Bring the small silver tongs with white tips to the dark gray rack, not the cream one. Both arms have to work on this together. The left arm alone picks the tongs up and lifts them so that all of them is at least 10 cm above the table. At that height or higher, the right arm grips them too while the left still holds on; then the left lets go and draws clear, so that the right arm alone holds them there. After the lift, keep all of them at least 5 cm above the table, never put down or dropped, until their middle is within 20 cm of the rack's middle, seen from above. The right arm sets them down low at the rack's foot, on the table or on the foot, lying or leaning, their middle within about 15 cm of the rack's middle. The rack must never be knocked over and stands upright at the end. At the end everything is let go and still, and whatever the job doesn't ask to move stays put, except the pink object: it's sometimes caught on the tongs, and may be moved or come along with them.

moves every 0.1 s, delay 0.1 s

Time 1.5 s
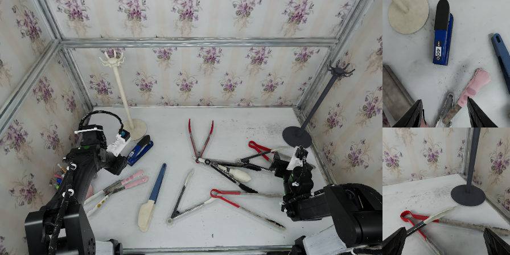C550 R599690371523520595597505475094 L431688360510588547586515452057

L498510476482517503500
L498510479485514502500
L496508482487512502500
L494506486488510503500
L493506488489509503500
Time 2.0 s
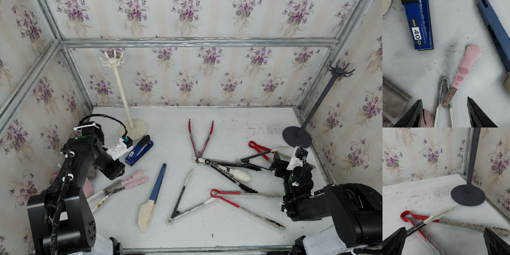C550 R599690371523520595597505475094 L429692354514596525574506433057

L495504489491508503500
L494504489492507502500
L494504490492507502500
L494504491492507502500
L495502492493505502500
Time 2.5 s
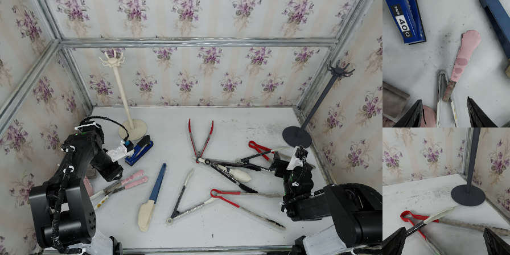C550 R599690371523520595597505475094 L428694352513598516569503428057

L497500493495503501500
L498498495496502500500
L499498496497501500500
L499498496
L499498496
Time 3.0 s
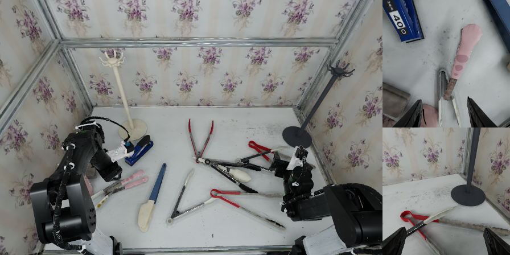C550 R599690371523520595597505475094 L427695351511598513567502425057

L499498497
L499499498
L500500498
hold
hold
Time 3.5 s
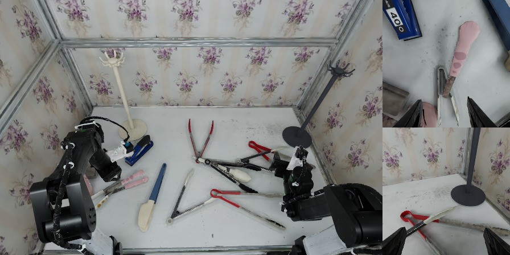C550 R599690371523520595597505475094 L427694350512599511566501425057

hold
hold
L502506506500499500479
L505511512500497500479
L509520522500495500489
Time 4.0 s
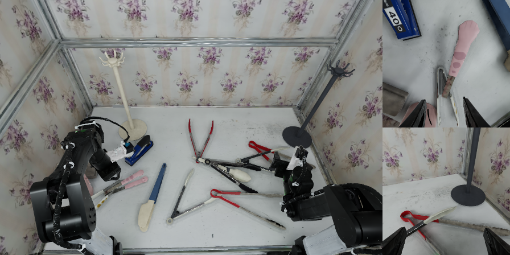C550 R599690371523520595597505475094 L427695350512599510566500425042

L512526531501492500500
L511522531503492500500
L507525528504492501500
L505527525505493501500
L503532515504495501500
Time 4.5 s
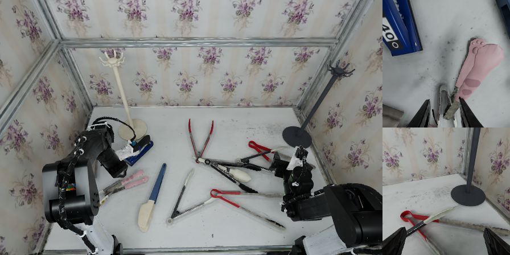C550 R599690371523520595597505475094 L430705358511599509571498429037

L502536505502497500500
L501526500
L498516495503498500500
L496510492503499500500
L496507489
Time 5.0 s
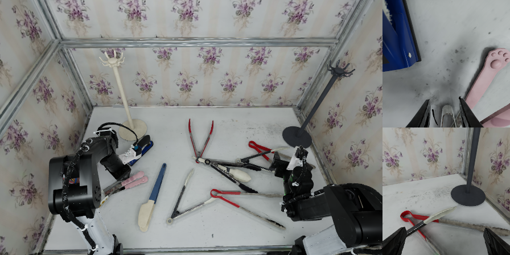C550 R599690371523520595597505475094 L430716358511599509572498431037

L494500491503499500500
L494496494504500501500
L494494494504500501500
L494495493504500500500
L495496494503500500500
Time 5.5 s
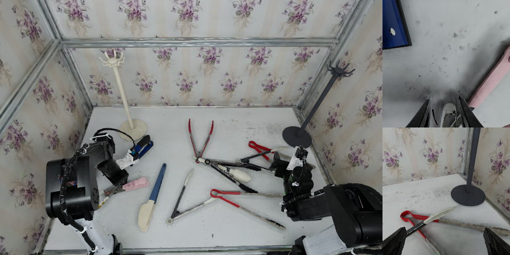C550 R599690371523520595597505475094 L428717354511599509573498432037

L495497493
L497497493
L497497493
L499496495
L501496497
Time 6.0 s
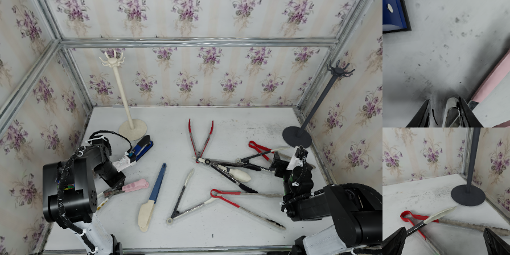C550 R599690371523520595597505475094 L426717352511599510574499432037

L502496498
L502496498
L502496498
L502497499
L501498500
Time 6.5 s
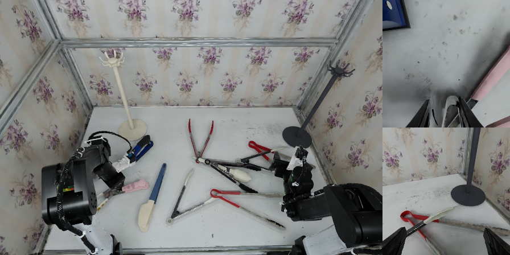C550 R599690371523520595597505475094 L426716351510599511573500432037

hold
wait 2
L500501498
L499502495
L498503493
L497504492
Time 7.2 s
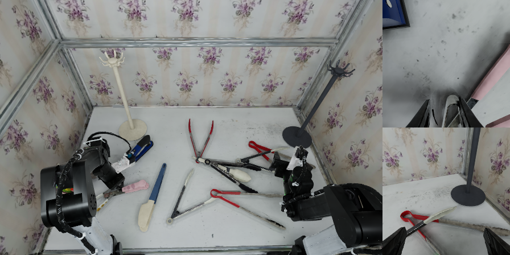C550 R599690371523520595597505475094 L425716350511599512574500432037

L498503494500501500464
L499503496499501500464
L499501499500501500483
L500501500500500500483
L500500500500500500483
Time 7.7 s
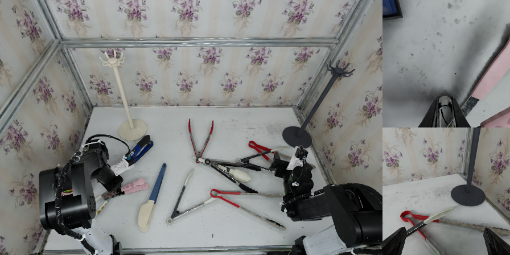C550 R599690371523520595597505475094 L425717349511599512573500432019

L501496502501499499490
L502493503503498498490
L506482506508494494490
L508473509511491491490
L510467512515489487490
L511465514517488485490
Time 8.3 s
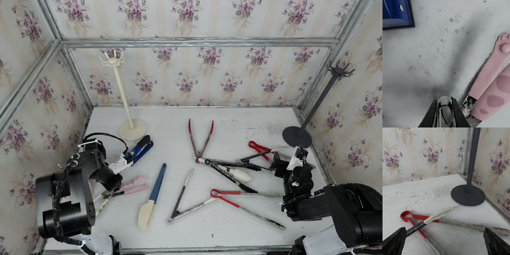C550 R599690371523520595597505475094 L426710351516596523577503436019

L513468512517489484490
L513468513518490484490
L513468514520491484490
L511468515521491484490
L510468516522491484490
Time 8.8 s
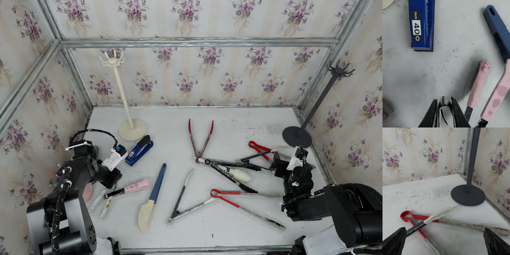C550 R599690371523520595597505475094 L429700353526586544584502446019

L509467518523492484490
L509466518524493485490
L508465519525493486490
L507465519526493486490
L506464519527493487490
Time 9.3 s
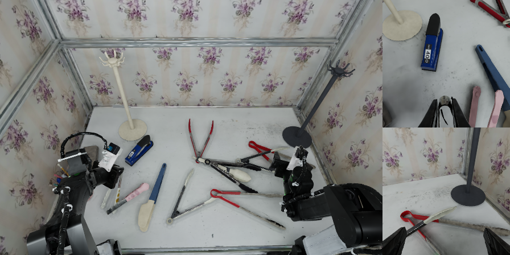C550 R599690371523520595597505475094 L433691356533564569590500457019

L505464519528493487490
L504463520529494488490
L503464519528494489490
L502465518528494490490
L502468516524495493490
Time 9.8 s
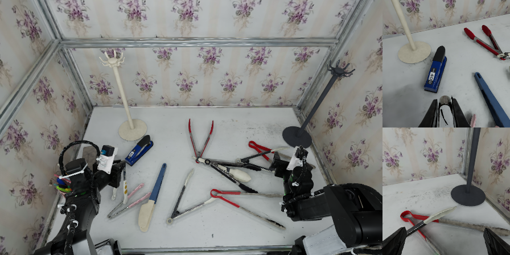C550 R599690371523520595597505475094 L435686359533540585593498464019

L501471513520496495490
L500475512514498497490
L498480510510498499490
L498485508507499500490
L499490506505499500490
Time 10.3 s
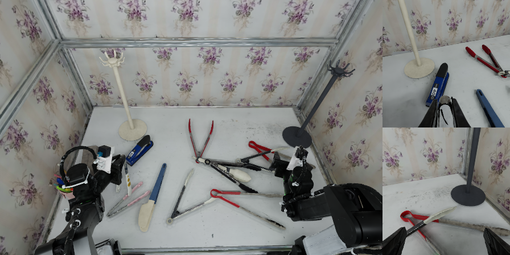C550 R599690371523520595597505475094 L435680361532524592595499468018

L499492506504499500490
L499494505503499500490
L498495504
L498497502
L498498502
